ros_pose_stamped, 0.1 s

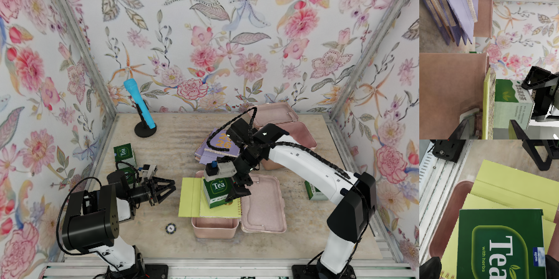R 223 26 216, -22 53 -81, 94 34 -3, 92. L 268 203 134, 32 -95 -3, 3 -2 100, 34. Camera -128 67 886, 63 0 -78, 0 -100 0
right_pose: {position: {x: 0.2231, y: 0.0258, z: 0.2155}, orientation: {x: -0.550, y: -0.777, z: -0.161, w: 0.259}}
right_gripper: {position: 0.0917}
left_pose: {position: {x: 0.2680, y: 0.2033, z: 0.1336}, orientation: {x: 0.708, y: 0.126, z: 0.106, w: 0.687}}
left_gripper: {position: 0.0343}

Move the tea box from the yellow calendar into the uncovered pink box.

right_pose: {position: {x: 0.2267, y: 0.0366, z: 0.2038}, orientation: {x: -0.555, y: -0.774, z: -0.171, w: 0.251}}
right_gripper: {position: 0.0920}
left_pose: {position: {x: 0.2686, y: 0.2034, z: 0.1322}, orientation: {x: 0.707, y: 0.127, z: 0.103, w: 0.688}}
left_gripper: {position: 0.0330}
